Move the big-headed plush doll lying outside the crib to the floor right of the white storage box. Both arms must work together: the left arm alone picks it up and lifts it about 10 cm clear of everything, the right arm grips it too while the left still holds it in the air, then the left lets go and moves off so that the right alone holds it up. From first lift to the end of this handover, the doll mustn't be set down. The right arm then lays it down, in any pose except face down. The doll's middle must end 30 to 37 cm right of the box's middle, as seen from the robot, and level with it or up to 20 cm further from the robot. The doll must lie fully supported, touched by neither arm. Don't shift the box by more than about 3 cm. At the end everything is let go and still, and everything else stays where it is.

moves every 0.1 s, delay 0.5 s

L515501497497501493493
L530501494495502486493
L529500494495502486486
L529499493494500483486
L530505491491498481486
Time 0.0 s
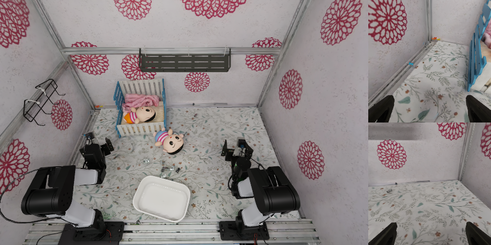C550 R561688373513507599599501487092 L384694380458528586590503543092

L525506491491498484486
L530505489491498482486
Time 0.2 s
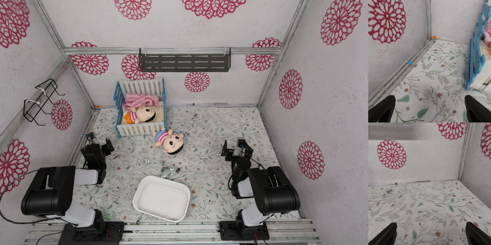C550 R561688373513507599599501487092 L386694380460531586591501542088

L531506487489498481486
L525504489491498484486
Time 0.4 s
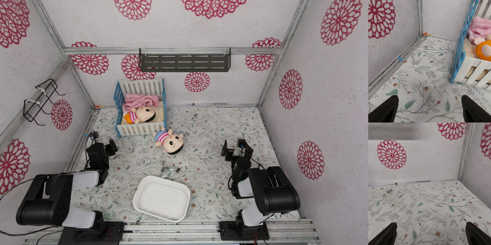C550 R561688373513507599599501487092 L393693379466534587592495538078

L529502489491498482486
L532504488490499480490
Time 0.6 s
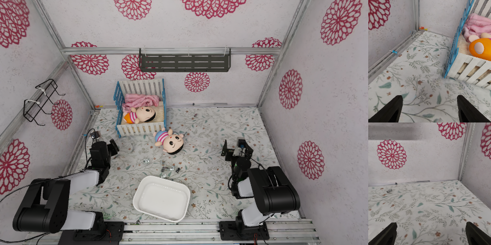C550 R561688373513507599599501487092 L398693379470540587592488537067

L528503490492499483500
L533501490492500482500
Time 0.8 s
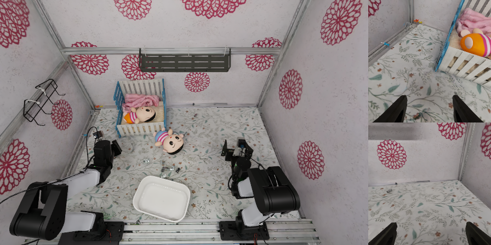C550 R561688373513507599599501487092 L403694377474546585591482537056

L535501488491499480500
L530498491493500483500
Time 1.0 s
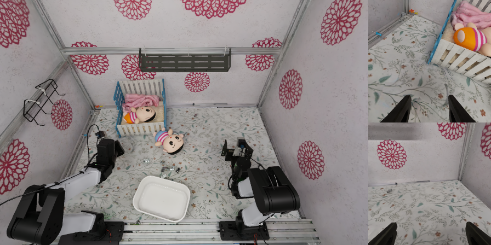C550 R561688373513507599599501487092 L408694376479551583590476538046

L533498490493500482500
L535499489491500480500
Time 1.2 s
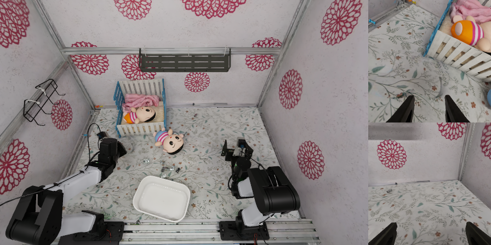C550 R561688373513507599599501487092 L413694375484557581587470539039

L531497491493500483500
L534496491492500482500
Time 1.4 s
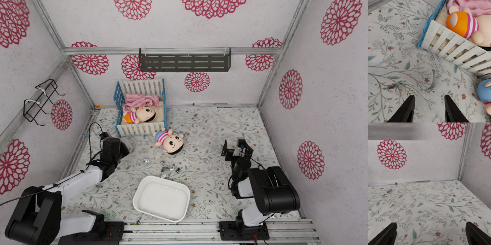C550 R561688373513507599599501487092 L418695373489561578585465539039

L537499490491500480500
L531500491492500484500
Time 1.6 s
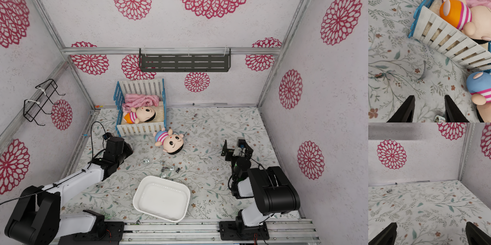C550 R561688373513507599599501487092 L423695372496564576582459540039

L534501491491500482500
L537502490490500481500
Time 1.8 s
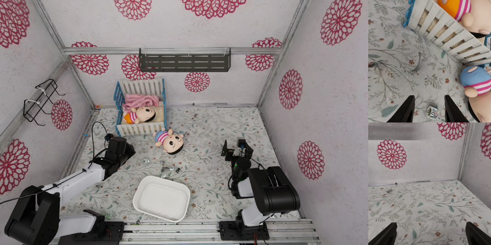C550 R561688373513507599599501487092 L429695370502567574578453541039

L532500492491500484500
L532499492492501484500
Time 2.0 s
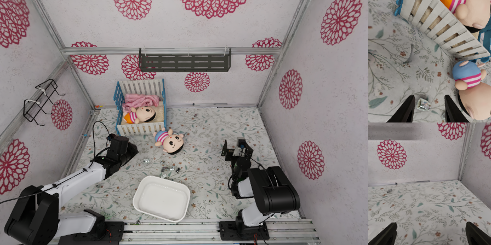C550 R561688373513507599599501487092 L434695369508569572574447542039

L530499493492500484500
L531499493492500484500
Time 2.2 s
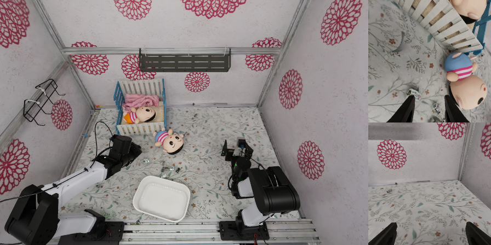C550 R561688373513507599599501487092 L439694368515570570570442543039

L525498496494500488500
L521495499496500489500
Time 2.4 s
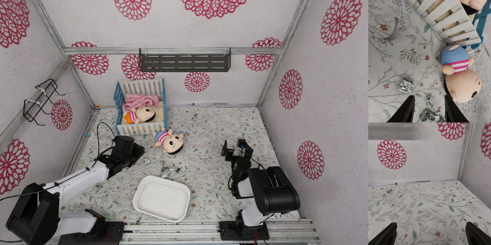C550 R561688373513507599599501487092 L445695366522571566565438545039

L519493501497500490500
L519494501498500490500
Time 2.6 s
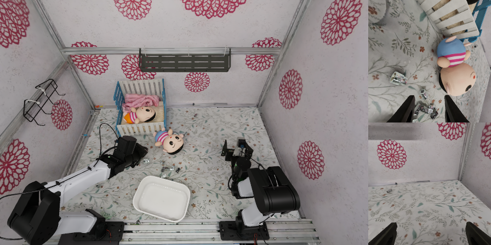C550 R561688373513507599599501487092 L449695365528572564561435547039

L518494501498500492500
L516494501499500493500
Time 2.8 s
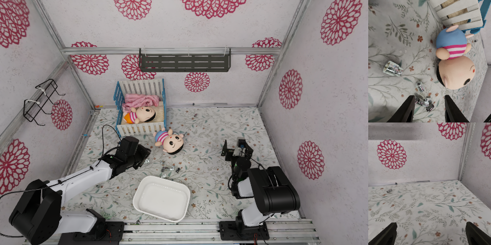C550 R561688373513507599599501487092 L453696363533573560557434549039

L514495501498500493500
L514494502499500493500
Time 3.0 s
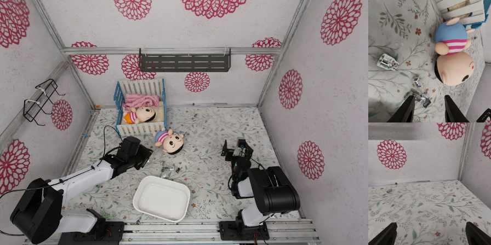C550 R561688373513507599599501487092 L456696362536573558553432551039

L514495501499500494500
L511495502499500495500
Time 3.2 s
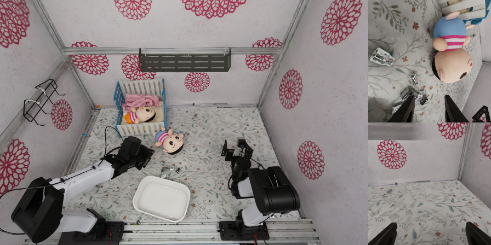C550 R561688373513507599599501487092 L458696362540572557551431552039

L508495502499500497500
L505496503
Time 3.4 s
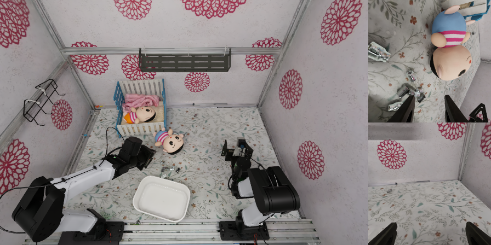C550 R561688373513507599599501487092 L460696361542571556549430552039

L504496503
L503496503
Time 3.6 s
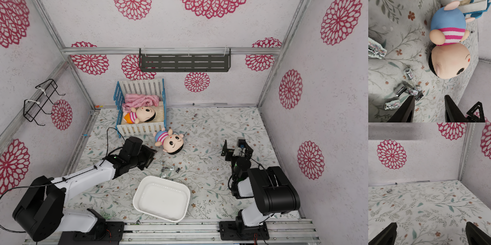C550 R561688373513507599599501487092 L461696361544571556547429553039

L503496503
L503496503
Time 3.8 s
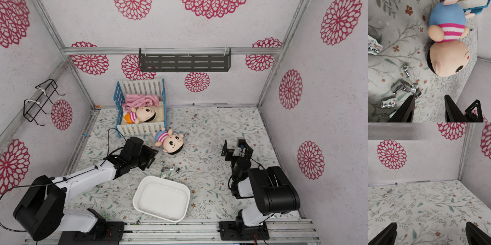C550 R561688373513507599599501487092 L463696361545570555546429553039

L501498501
hold
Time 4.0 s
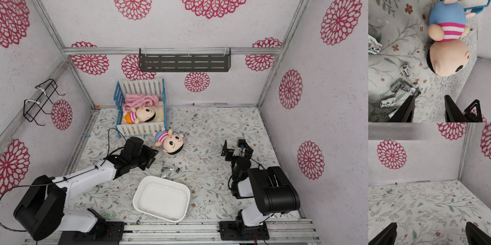C550 R561688373513507599599501487092 L463696361546570555545429554039

L499502498
L499502498
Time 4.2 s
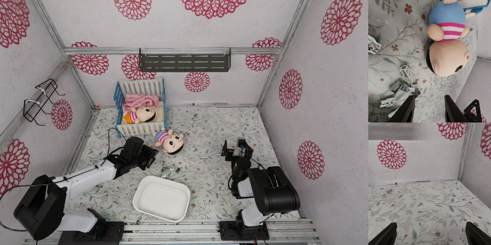C550 R561688373513507599599501487092 L463695361546570555545428554039

L499502498
L499502499
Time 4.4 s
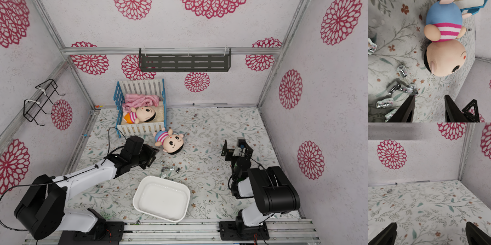C550 R561688373513507599599501487092 L464694362546569555544428553039

L500501499
hold
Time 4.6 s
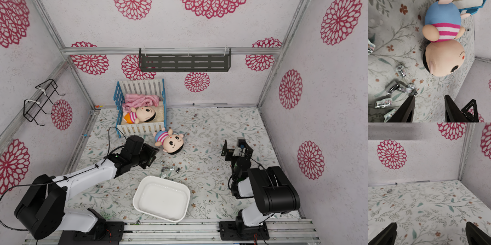C550 R561688373513507599599501487092 L464694362546569556544428553039

hold
hold
hold
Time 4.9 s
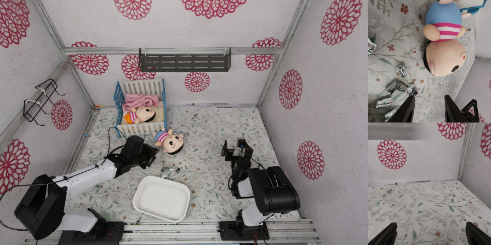C550 R561688373513507599599501487092 L464694362546569555544428553039

R497497498497499503460 L505510510501499499500
R494494496493497505460 L511521519502498498500
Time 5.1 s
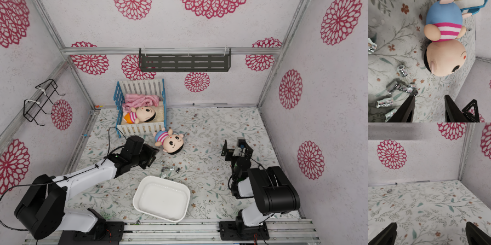C550 R561688373513507599599501487092 L464695362546570555544428554039

R495492496494497505465 L510519518502498498500
R492493497492496507486 L512514520504498497500
R490501498488496508493 L513506523507498496500
R488500496486495509500 L514507524506498497500
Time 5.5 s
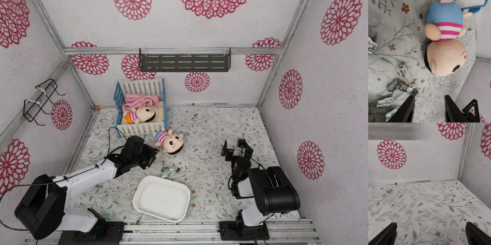C550 R561688373513508599599500487083 L464695362546570555545428554039

R487496495486494510500 L513507523505498498500
R485498494485494511500 L510501520506498498500
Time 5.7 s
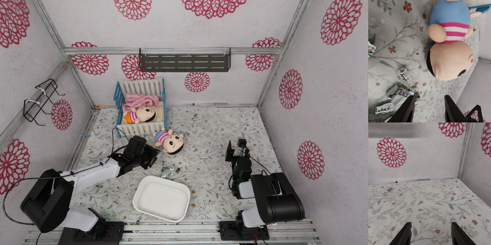C550 R561686372513510599599502487050 L465700364545571553545430556039

R485501493484494511500 L508498518506498498500
R485502492483494511500 L504498513505498499500
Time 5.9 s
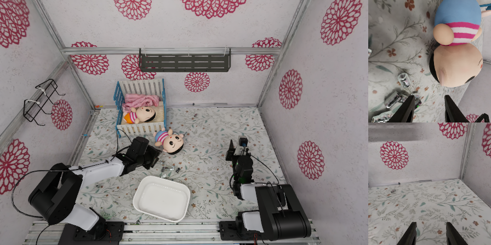C550 R560684371511512599599504489040 L466703365546571553544430556039

R485500491484493511500 L502498511504498499500
R484496491485493511500 L500497509503498500500
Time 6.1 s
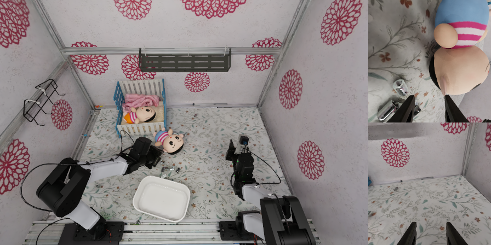C550 R559682371509517598599508490040 L468707368546571553544430556039

R485494490486494511500 L500497508503498500500
R486493490486494511500 L500497507503498500500
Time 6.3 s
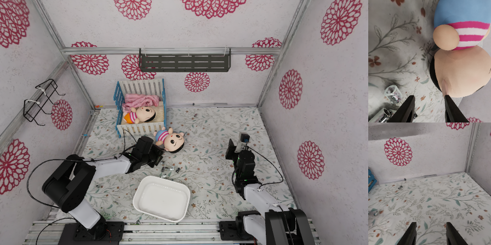C550 R558680370505522597599512492040 L470708370547570554543429555039

R487491490486494511500 L499498507503498500500
R487490490487494511500 L500497507502498500493
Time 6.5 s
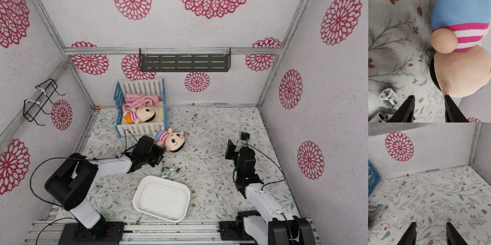C550 R556680369502529596598516493040 L471708371547569555543428554039

R486489489487495511500 L501498506501499500493
R487489489487495511500 L502497505501499500486
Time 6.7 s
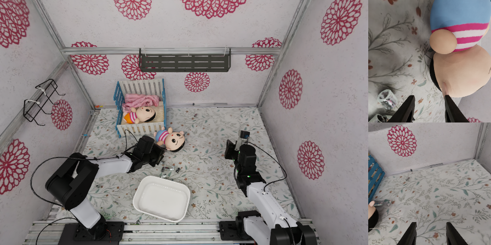C550 R554679368497536593598520495040 L471708371547569555543427554039

R487488489487495511500 L501499502500500500486
R488488489488495511500 L500500501500500500486
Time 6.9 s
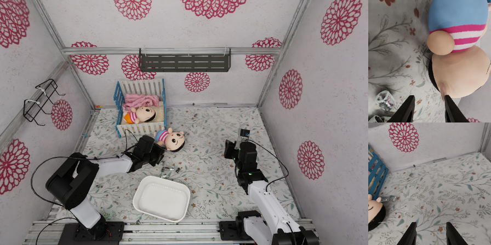C550 R552678367493542591597525497040 L471708372547568556542427554039

R488490489487495511500 L499501500500500500488
R487491489487495511500 L499501499500500500490
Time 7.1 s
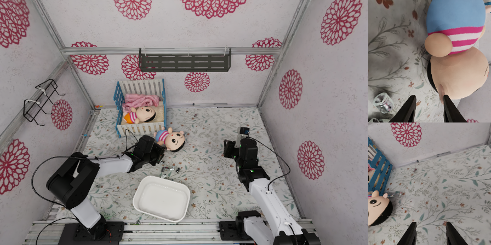C550 R550677366488547588596529498040 L472707373546568557542426553034

R487490489487495511500 L499501499499500501492
R487489489487494511500 L502490490499500501495
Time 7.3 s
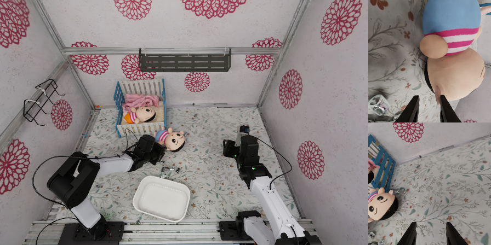C550 R548675365483551584594534498040 L472707374546567558541426553024

R487488489487494511500 L506478482499501501500
R490491491490496509500 L506477483
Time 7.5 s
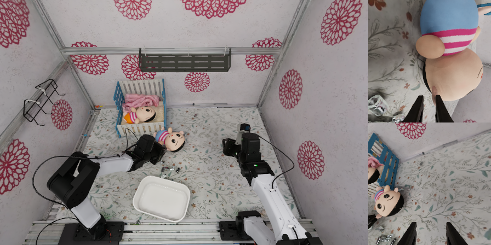C550 R547673364479554581593538498040 L472706374547567558541426553014

R489491490490496509500 L506472488503508496500
R489491489490496509500 L505475492504514493500
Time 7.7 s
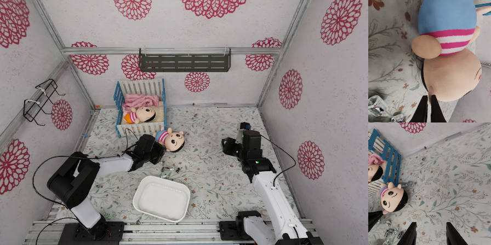C550 R545672363475558577591542498040 L472706374547566558541425552004

R488487490489495510500 L507479490504520492500
R487485490489495511500 L509478489505524491500
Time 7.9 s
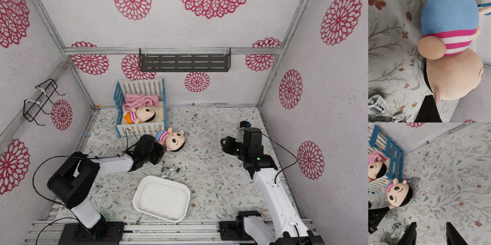C550 R544670362470562573589546497040 L473706373546568557542426553000

R487485489488494511500 L513477487506527490500
R487486488487494511500 L516476486507529489500
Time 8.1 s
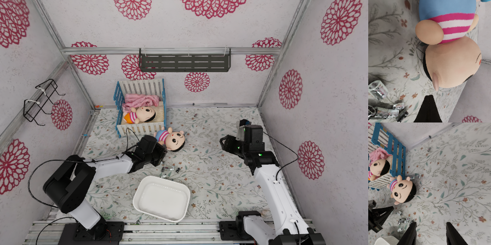C550 R542669361466564569587550497040 L475703370548567557543426552000

R486486487487494511500 L518474486508530489500
R486487486487494511500 L520473488509530488500
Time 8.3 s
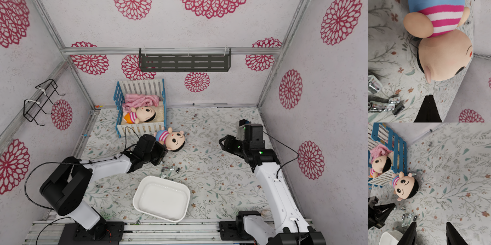C550 R541668359463566565585553496040 L476700369552565555543424549000

R486487485487494512500 L521472491509530487500
R486486485487495512500 L521475492509530487500
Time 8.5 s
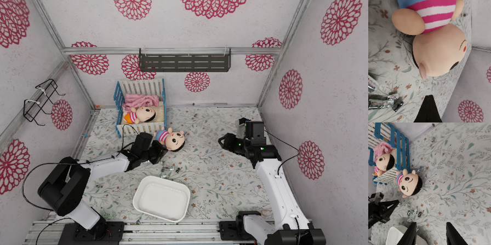C550 R540666359458567561582556495040 L476698369560563550545422544000

R486485486487495512500 L520478491508530488500
R485485486487494512500 L520478490508530488500
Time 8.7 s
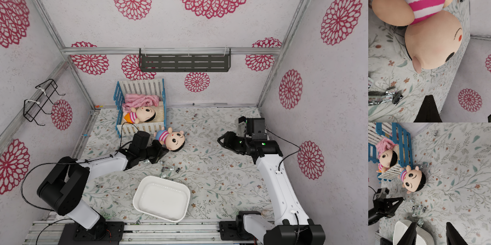C550 R538664358454569556580560493040 L478696367568560543546420538000

R486485486487494512500 L519478490508530488500
R486485485486494512500 L517480489507530488500
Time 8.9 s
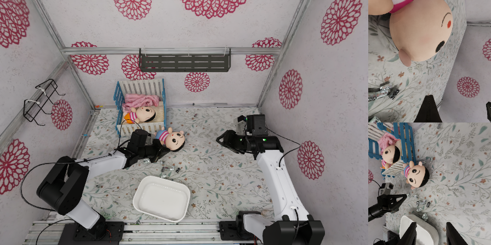C550 R537662357449569551577563492040 L480693366576555536546416530000

R486485484486494512500 L516482488506530488500
R486484484487494512500 L515484487505530488500
